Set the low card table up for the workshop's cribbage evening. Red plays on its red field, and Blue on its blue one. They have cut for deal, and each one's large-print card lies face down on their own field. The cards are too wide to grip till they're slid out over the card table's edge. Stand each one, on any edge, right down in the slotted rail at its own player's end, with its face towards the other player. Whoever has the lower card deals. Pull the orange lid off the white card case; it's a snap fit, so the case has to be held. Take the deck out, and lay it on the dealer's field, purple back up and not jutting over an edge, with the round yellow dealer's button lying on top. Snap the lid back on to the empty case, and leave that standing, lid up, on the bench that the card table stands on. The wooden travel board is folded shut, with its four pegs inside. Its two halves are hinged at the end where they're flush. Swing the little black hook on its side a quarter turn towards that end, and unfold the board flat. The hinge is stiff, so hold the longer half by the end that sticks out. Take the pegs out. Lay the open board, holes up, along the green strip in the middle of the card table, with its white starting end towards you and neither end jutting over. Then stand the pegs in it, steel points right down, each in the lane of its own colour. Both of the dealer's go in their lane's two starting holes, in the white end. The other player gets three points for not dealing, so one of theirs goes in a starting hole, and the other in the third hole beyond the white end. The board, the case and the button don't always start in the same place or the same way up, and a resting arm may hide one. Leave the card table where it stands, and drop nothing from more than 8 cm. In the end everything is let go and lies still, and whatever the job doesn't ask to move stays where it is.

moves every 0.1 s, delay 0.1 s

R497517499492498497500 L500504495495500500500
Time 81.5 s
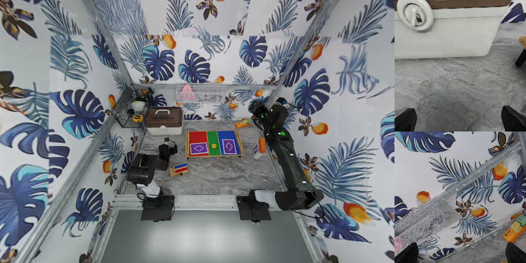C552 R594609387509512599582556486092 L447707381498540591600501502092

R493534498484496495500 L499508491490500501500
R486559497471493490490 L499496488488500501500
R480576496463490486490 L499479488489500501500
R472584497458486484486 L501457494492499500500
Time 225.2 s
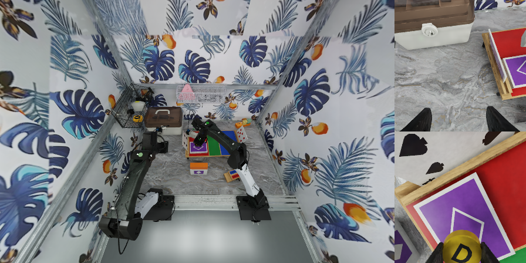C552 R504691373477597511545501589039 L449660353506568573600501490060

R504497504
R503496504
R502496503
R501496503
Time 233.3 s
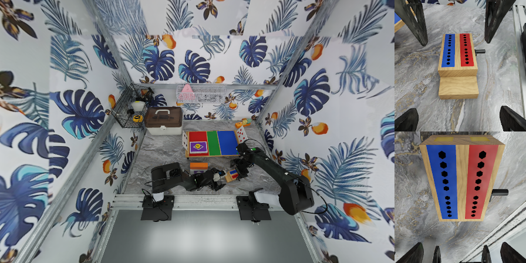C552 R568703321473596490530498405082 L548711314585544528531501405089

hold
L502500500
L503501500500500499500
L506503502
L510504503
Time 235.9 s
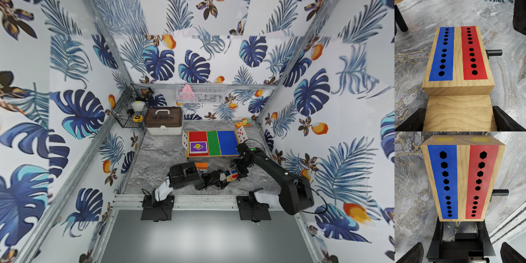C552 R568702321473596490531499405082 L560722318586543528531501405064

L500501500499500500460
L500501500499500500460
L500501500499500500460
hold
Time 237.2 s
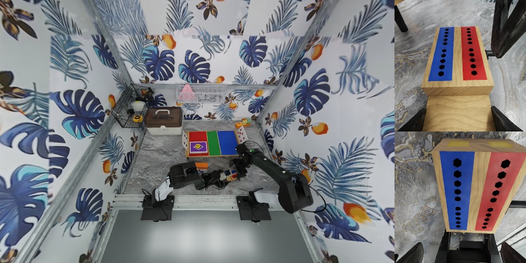C552 R568708324473596494530502405082 L561722319586543528531500405064

R506524496499501499500 L499504499
R505516495498500499500 L499504499
R508509496499498499500 L498504499
R511507495498497499500 L498504499
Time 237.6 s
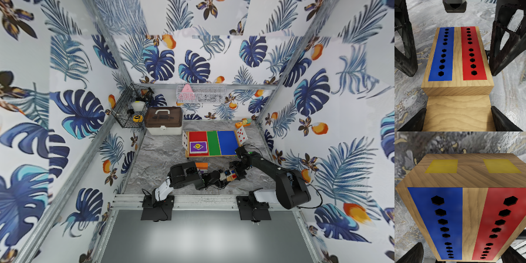C552 R569715323474596493529501404082 L561722319586543528531500405064

R516506497499497499500 L498504499
R519506499499497499500 L498504499
R520508501 L498504499
R524510504500498497500 L498504499
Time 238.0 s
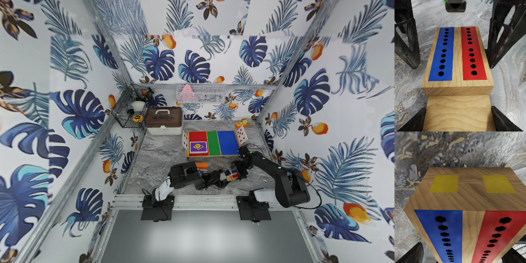C552 R572715324471595493529501404082 L561722319586542528531500405064

R528515506502498494500 L497504498
R531519508503498492500 L497503498
R531523506503497489500 L497503498
R532526505503497486500 L496503498
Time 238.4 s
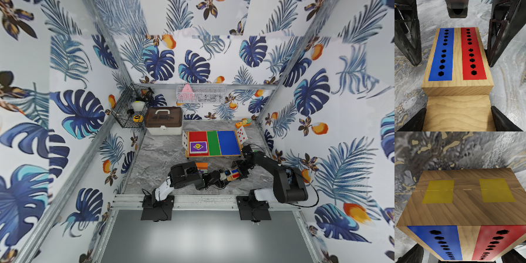C552 R573715324460591490525500403082 L561722319586542529531500405064

R531526503503496484500 L497503498
R531526500502496483500 L497503498
R527522498502497482500 L497503498
R524517496501497482500 L497503498
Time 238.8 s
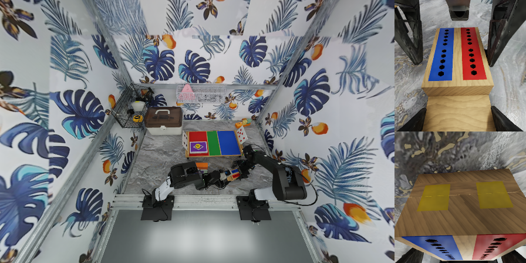C552 R573715324459590489523499403082 L561722319586542529531500405064

R516513495502498482500 L497503498
R508509495502500482500 L497503498
R499508494503500484500 L497503498
R486504493503502491500 L497503498
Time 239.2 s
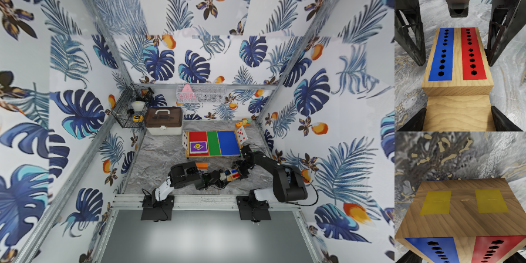C552 R573716324471595490527499404082 L561722319586542529532500405064

R485503491502501496500 L497503498
R488503491500500498500 L497503499
R495504493 L498503499
R499504494 L498503499
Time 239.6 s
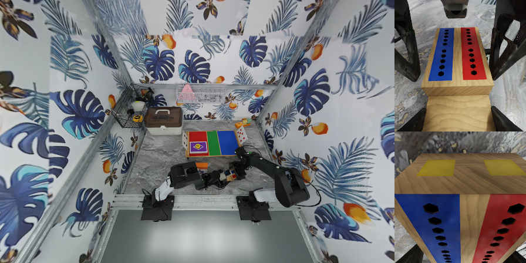C552 R568716323474596492530500405082 L561722319586542529532500405064

R501504495 L498503499
R501504495 L499503499
R501504495 L499503499
R501504495
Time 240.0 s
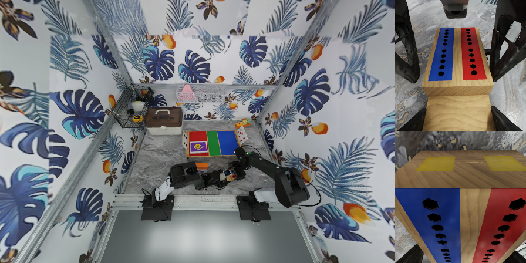C552 R568716323474596492530500404082 L561722319586542529532500405064

R501503496
R501501498
hold
hold
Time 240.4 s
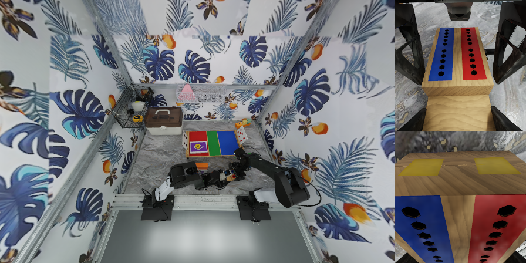C552 R568717322475596491529499404082 L561722319586542529532500405064

hold
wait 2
R500500499500500500495
R500500499500500500495
R500500500500500500493
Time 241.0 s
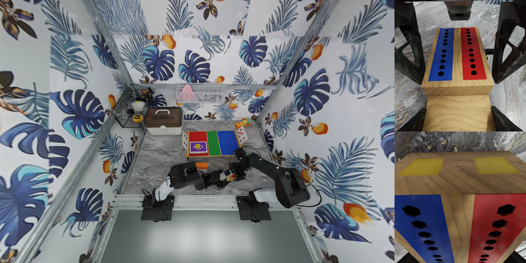C552 R568717322475596491529499404077 L561722319586542529532500405064

R500500500500500500493
R500500500500500500493
R500500500500500500493
R500500500500500500493
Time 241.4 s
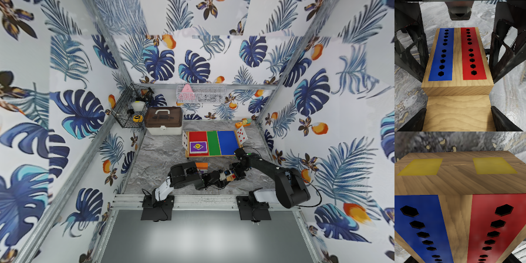C552 R568717322475596491529499404068 L561722319586542529532500405064

R500500500500500500493
R500500499500500500493
R500500499500500500495
R500500499500500500495
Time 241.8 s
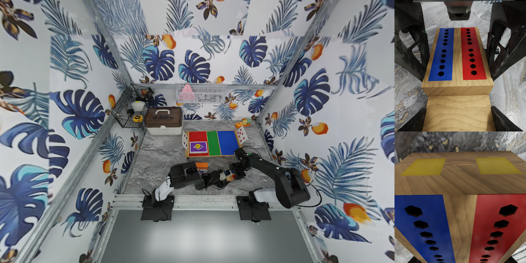C552 R568717322475596492529500404064 L561722319586542529532500405064

R500500499500500500506
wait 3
R501498496498500500500
R502496494497499500500
R504490492496498501500
R505484490495498501500
R508477490494497502500
R510471492494495503500 L499501502
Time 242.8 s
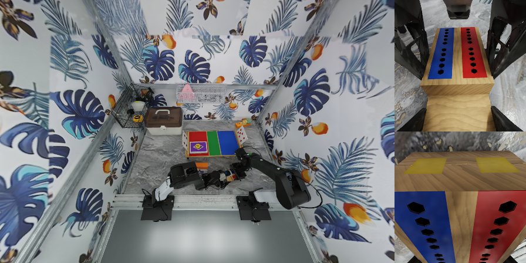C552 R569715320474596490528498404064 L561722317587542526529499404064

R513468497496495504500 L498501504
R516467498497494504500 L498502505
R521468501498494504500 L498502506502498502490
R524469503499493504500 L498502505503498502490
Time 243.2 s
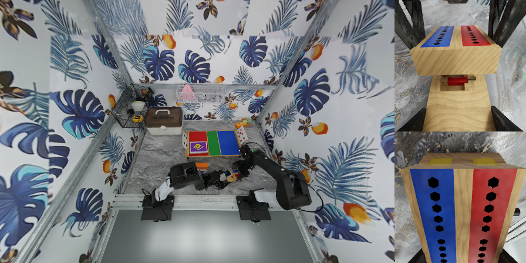C552 R573708321468594487528497404064 L561722317587542525529497404064

R528473506500493503500 L497502505502498502490
R529477508500493502500 L497502505502498501490
R531483510500494502500 L497501505
R534486512501494501500 L498501504
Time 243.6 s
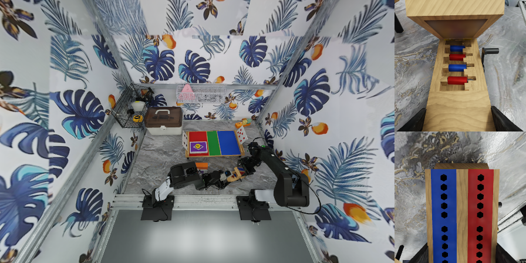C552 R579702323462592487529498404064 L561722317587542526530498405064

R537491514502495500500 L498501504
R539496516502496498500 L498501504
R537500516502498497500 L498501504
R536502517502500495500 L498501503
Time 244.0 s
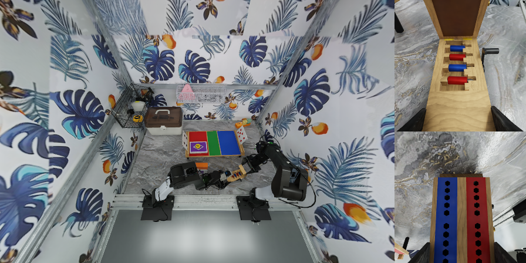C552 R586699325456588485529498404064 L561722318587543526530498405064

R530503515503500493500 L498501503
R525504514503500492500 L498501504
R521504513503500491500 L498501504
R520504513503501491500 L498501504
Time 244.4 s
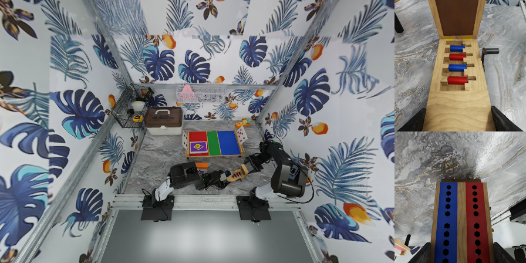C552 R589699326454587484530498404064 L561722318587543526530499405064

R520504513503501491500 L498501503
R520504513503501491500 L498501503
R519503511503501492500 L498501503
R519503511503501492500 L498501503
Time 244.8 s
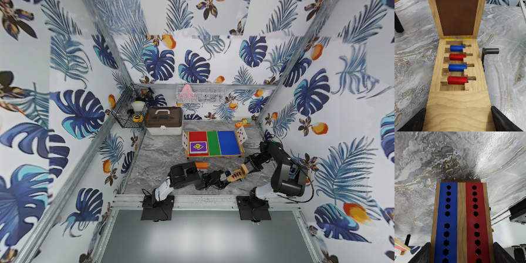C552 R589699327453587484530498405064 L561722318587543526530498405064

R519503511503501491500 L498501503
R518503511503501491500 L498501504
R518503511503501491500 L498501503
R518503510503501492500 L498501503
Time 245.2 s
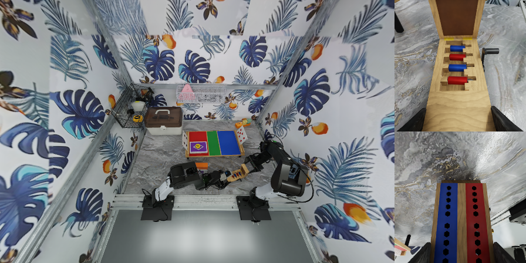C552 R590699327454587484530498405064 L561722318587543526530498405064

R517503510503501492528 L498501503
R515504509503501493528 L498501503
R506502505501500497516 L498501503
R495501499 L498501504
